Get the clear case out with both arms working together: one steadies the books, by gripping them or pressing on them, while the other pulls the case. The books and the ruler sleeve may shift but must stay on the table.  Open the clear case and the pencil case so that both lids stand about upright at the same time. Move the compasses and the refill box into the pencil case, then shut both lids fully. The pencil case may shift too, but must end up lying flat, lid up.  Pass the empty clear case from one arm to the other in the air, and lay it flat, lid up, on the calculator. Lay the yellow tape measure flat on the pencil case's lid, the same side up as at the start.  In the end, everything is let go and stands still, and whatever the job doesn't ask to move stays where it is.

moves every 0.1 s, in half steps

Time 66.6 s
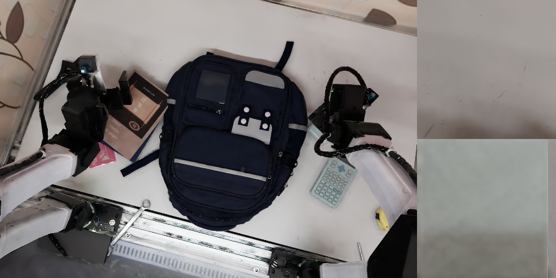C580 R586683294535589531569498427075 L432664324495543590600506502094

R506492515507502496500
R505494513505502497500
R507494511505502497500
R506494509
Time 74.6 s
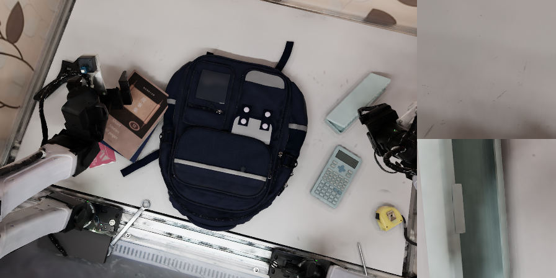C580 R603670292502583556554545430070 L432664324495543590600507502094

R492456533563492540500
R488452534552490528500
R486446536543488516500
R486446536532488506500
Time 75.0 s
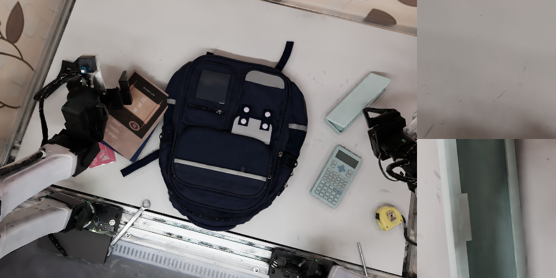C580 R604670293493573568547562437070 L432664324495543590600507502094

R484454529526490504500
R487462522521492503500
R488464519519492503500
R489468515517492502500
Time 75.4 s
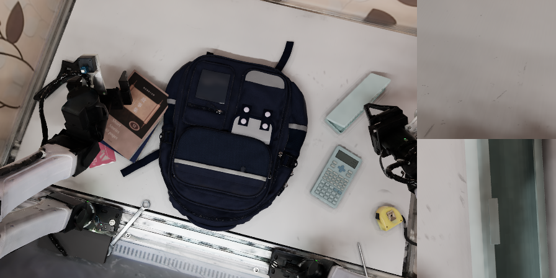C580 R603667295491569572547567442070 L432664324495543590600507502094

R492478510511494501500
R495488505506496501500
hold
hold
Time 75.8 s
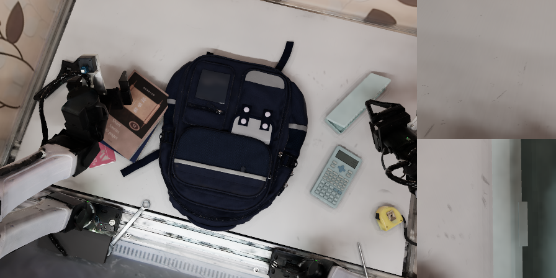C580 R602664297489565575548570447070 L432664324495543590600507502094

R501504498
R501504498
R501504498
R501504498
R501504498
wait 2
R496516516
R489530531
R489530531
R488542536
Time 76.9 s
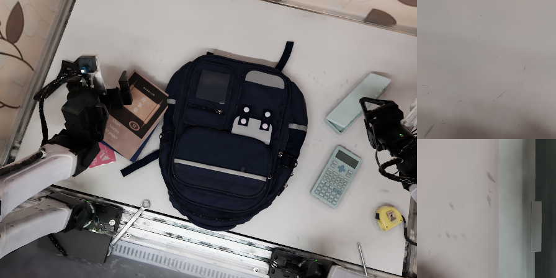C580 R599666299488565575549570448070 L432664324495543590600507502094

R496538534496504501500
R497536538
R499526531
R504516532
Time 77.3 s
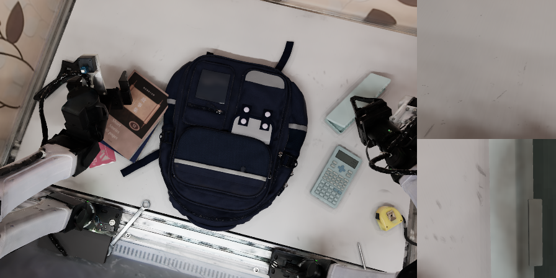C580 R597672302487567573548569446070 L432664324495543590600507502094

R506508533
R505510536
R502512534502502500500
R504512532
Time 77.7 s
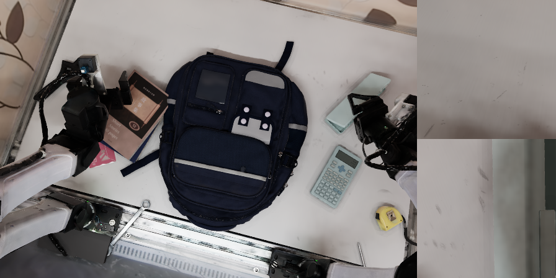C580 R596674304487566574548569446070 L432664324495543590600507502094

R506510532
R504510532
R505506530
R506502525
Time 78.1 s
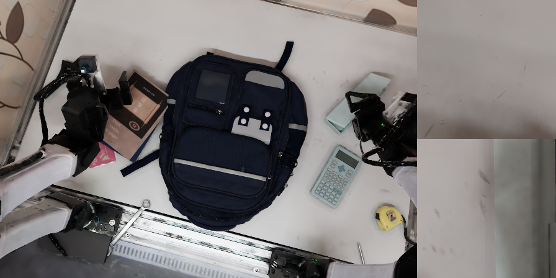C580 R596675306487566574548569446070 L432664324495543590600507502094

R507500521
R509500518
R507502519
R507502519
